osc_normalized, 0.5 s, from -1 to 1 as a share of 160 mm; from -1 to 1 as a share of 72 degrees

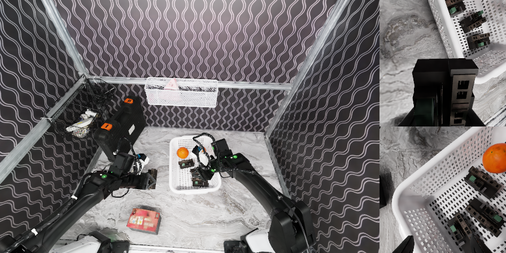R 295 -97 182, 23 62 -75, 82 -54 -19, 61. L 247 129 169, 31 -53 -79, -28 -84 46, 42. Camera -74 -43 884, 68 -2 -73, -1 -100 1

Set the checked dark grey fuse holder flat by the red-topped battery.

[0.082, -0.118, -0.218, -0.354, 0.030, 0.289, -0.26, 0.061, 0.328, -0.536, 0.331, 0.188, -0.097, 1.00]
